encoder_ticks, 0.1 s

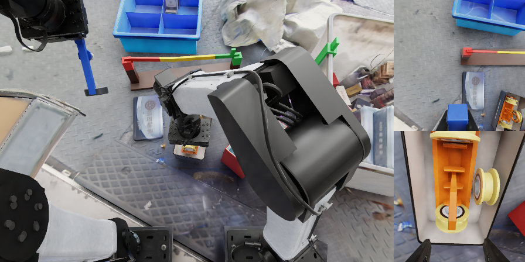R joints 35 114 65 -44 0 40, 265 20 82, -4 -2 -100, -10 -99 3, 57. L joints 12 97 97 -61 3 3, 409 245 341, 49 6 -87, 13 -99 1, 16. Camera 56 4 659, 39 0 -92, -1 -100 0
2443,3347,2791,1548,2047,2505,57,2183,3150,3151,1358,2080,2087,16

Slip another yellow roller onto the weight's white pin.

2447,3350,2781,1582,2046,2547,56,2183,3150,3151,1358,2080,2087,0
